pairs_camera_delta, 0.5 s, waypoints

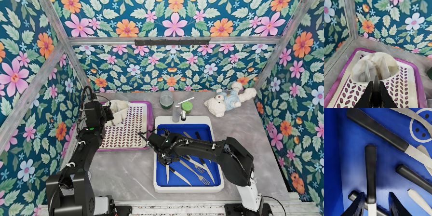R 33 254 888, 1 42 91, 100 -5 1, 36. L -295 5 863, -16 -40 90, 95 -31 3, 10. Camera 892, -1 -63 -78

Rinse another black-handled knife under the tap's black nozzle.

R: position x=-2 y=+11 z=+12 rotation rx=+0.5 ry=-0.7 rz=-0.1 grip=+1 | L: position x=-1 y=+4 z=+29 rotation rx=+1.0 ry=+0.4 rz=-0.3 grip=-10
